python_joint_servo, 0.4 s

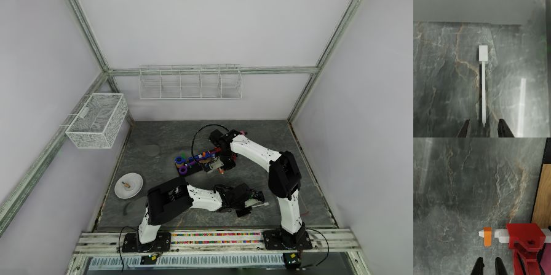R joints 40 120 103 -71 0 -74, 319 -43 99, 2 2 -100, 92 39 3, 12. L joints -71 114 62 5 5 8, 142 -162 39, 13 -68 -72, -98 -18 0, 27. Camera -114 58 871, 64 -2 -77, -2 -100 1
right.servo_j([0.696, 2.089, 1.793, -1.240, 0.000, -1.286])
right.gripper.move(0.012)
left.servo_j([-1.240, 1.982, 1.083, 0.087, 0.092, 0.133])
left.gripper.move(0.027)

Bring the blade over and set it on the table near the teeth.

right.gripper.move(0.013)
left.servo_j([-1.254, 2.040, 1.180, 0.082, 0.074, 0.118])
left.gripper.move(0.028)
